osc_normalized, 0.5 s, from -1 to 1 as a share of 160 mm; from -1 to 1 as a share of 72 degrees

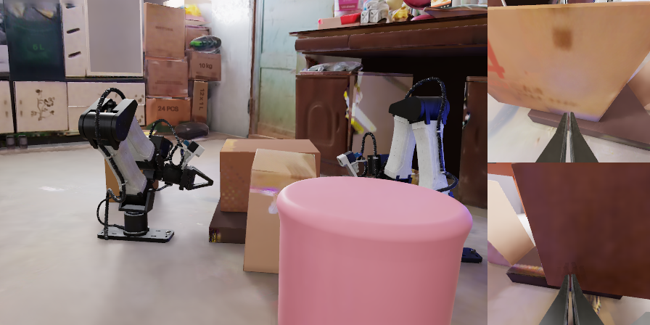R 196 -129 109, -22 97 -6, 98 22 -4, 4. L 175 229 121, 23 -94 -23, -97 -24 1, 4. Camera -1049 4 439, 98 10 -20, 10 -99 2

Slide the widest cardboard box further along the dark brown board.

[0.299, 0.026, 0.013, 0.007, -0.001, -0.049, 0.93, 0.299, 0.025, -0.017, -0.026, -0.001, 0.064, 0.89]
